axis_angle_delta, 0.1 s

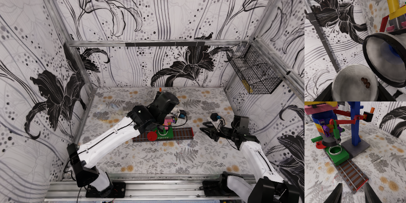R 274 -226 186, 55 72 -43, 79 -61 -1, 36. L 317 12 372, 88 -17 -45, -38 33 -86, 59. Camera -129 58 897, 64 0 -77, -1 -100 -1

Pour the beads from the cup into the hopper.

right rotation: 0.36 0.92 0.16 0.1; gripper: 3.6
left position: 0.5 -0.1 -0.7; rotation: 0.83 -0.49 0.28 9.2; gripper: 1.9
